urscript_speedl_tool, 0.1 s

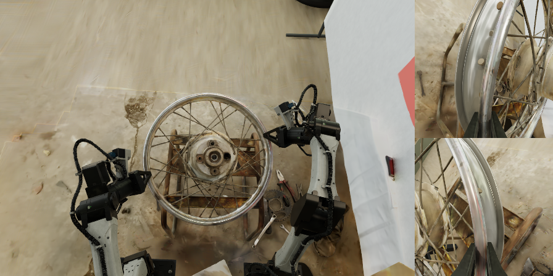R 218 792 456, -73 58 36, 67 51 54, 13. L -199 778 296, 46 62 63, 82 -57 -4, 13. Camera 1316, 0 87 49, 100 0 0

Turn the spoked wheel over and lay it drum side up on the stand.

speedl(in_tool([0.000, -0.004, 0.003, -0.01, -0.02, 0.01]), a=5) # right
rq_move(255) # right
speedl(in_tool([-0.052, 0.007, -0.005, -0.03, -0.14, -0.08]), a=5) # left
rq_move(255) # left
